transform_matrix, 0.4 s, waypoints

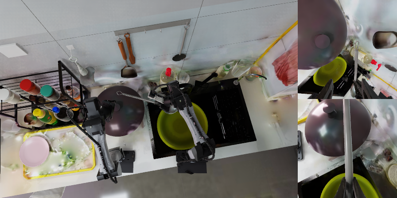R 297 -4 227, 9 64 -76, 96 -26 -10, 12. L 258 227 317, 55 -27 -79, 73 -29 61, 47. Camera -4 11 1423, 26 2 -97, 0 -100 -2
right matrix: 0.263 0.960 0.093 0.297 0.720 -0.260 0.644 -0.004 0.643 -0.102 -0.759 0.227; gripper: 0.012
left matrix: 0.397 0.735 0.550 0.258 0.917 -0.294 -0.269 0.227 -0.036 0.612 -0.790 0.317; gripper: 0.047

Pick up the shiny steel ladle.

right matrix: 0.219 0.967 0.129 0.294 0.686 -0.247 0.684 0.056 0.694 -0.061 -0.718 0.242; gripper: 0.000
left matrix: 0.410 0.721 0.558 0.259 0.911 -0.299 -0.283 0.225 -0.037 0.625 -0.780 0.320
